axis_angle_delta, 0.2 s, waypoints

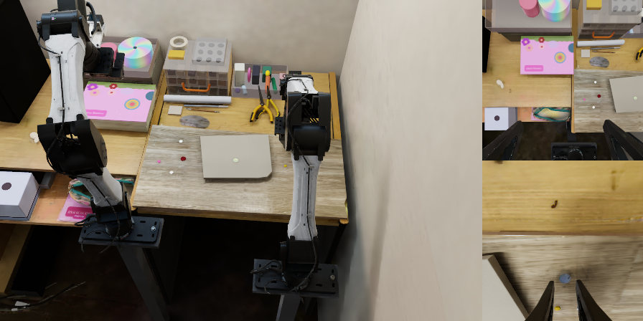R 409 -131 22, 0 -1 -100, 21 -98 1, 27. L 258 343 315, 44 11 -89, 22 -98 -1, 95. Camera -445 -221 1056, 58 17 -80, 28 -96 0

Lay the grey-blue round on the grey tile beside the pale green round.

right position: -0.3 -0.1 -1.0; rotation: 0.32 0.18 -0.93 0.3; gripper: 2.8
left position: 0.0 0.0 0.0
